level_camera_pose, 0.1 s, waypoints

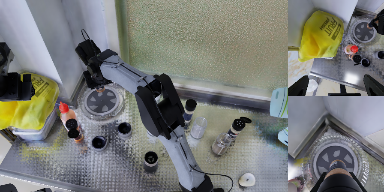R -182 681 584, -22 86 47, 91 1 40, 37. L -359 489 378, -5 88 47, 100 1 9, 92. Camera 805, 0 80 60, 100 0 0
R454670396478586547591501540037 L410622344495588547600501509092

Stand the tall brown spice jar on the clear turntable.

R447674400481586547592500538000
